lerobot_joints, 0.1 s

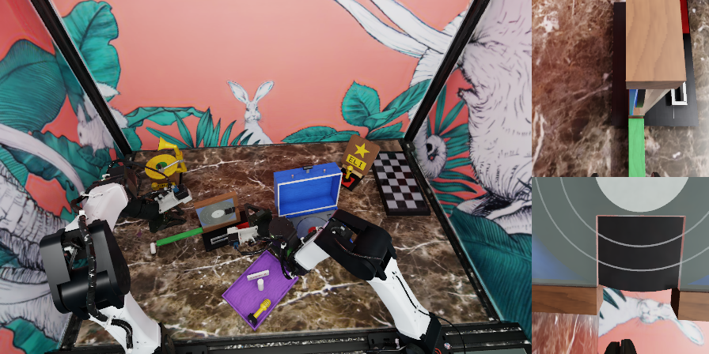R joints 51 133 60 70 16 -88, 401 93 80, 84 53 -6, 5 4 100, 0. L joints 15 103 76 -58 38 86, 356 289 113, 23 -58 -78, -95 -31 -4, 30. Camera -86 54 827, 63 -3 -78, -6 -100 -1
{"right_j1.pos": 50.7, "right_j2.pos": 133.3, "right_j3.pos": 60.1, "right_j4.pos": 70.0, "right_j5.pos": 16.2, "right_j6.pos": -88.5, "right_grip.pos": 0, "left_j1.pos": 15.4, "left_j2.pos": 102.8, "left_j3.pos": 75.6, "left_j4.pos": -57.6, "left_j5.pos": 38.4, "left_j6.pos": 85.8, "left_grip.pos": 31}

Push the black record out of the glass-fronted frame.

{"right_j1.pos": 50.8, "right_j2.pos": 133.1, "right_j3.pos": 60.1, "right_j4.pos": 70.4, "right_j5.pos": 16.6, "right_j6.pos": -88.4, "right_grip.pos": 0, "left_j1.pos": 14.7, "left_j2.pos": 103.2, "left_j3.pos": 74.9, "left_j4.pos": -58.4, "left_j5.pos": 40.8, "left_j6.pos": 85.3, "left_grip.pos": 31}
